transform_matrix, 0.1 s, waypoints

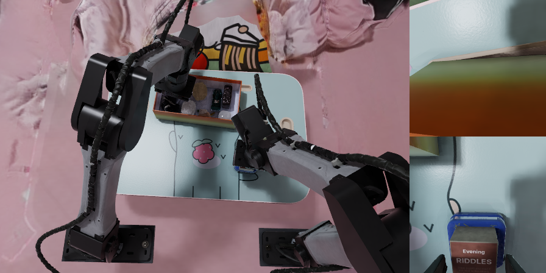R 222 -110 57, 15 5 -99, -11 -99 -7, 56. L 413 107 35, 5 17 -98, -24 -96 -18, 56. Camera 57 3 819, 28 1 -96, 2 -100 0
right matrix: 0.982 -0.112 0.150 0.222 -0.120 -0.992 0.048 -0.110 0.144 -0.066 -0.987 0.057; gripper: 0.056
left matrix: 0.971 -0.235 0.048 0.413 -0.240 -0.956 0.169 0.107 0.006 -0.176 -0.984 0.035; gripper: 0.056

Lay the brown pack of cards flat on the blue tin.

right matrix: 0.981 -0.108 0.161 0.228 -0.118 -0.991 0.054 -0.133 0.154 -0.073 -0.985 0.131; gripper: 0.093
left matrix: 0.970 -0.241 0.041 0.415 -0.244 -0.955 0.169 0.107 -0.001 -0.174 -0.985 0.070
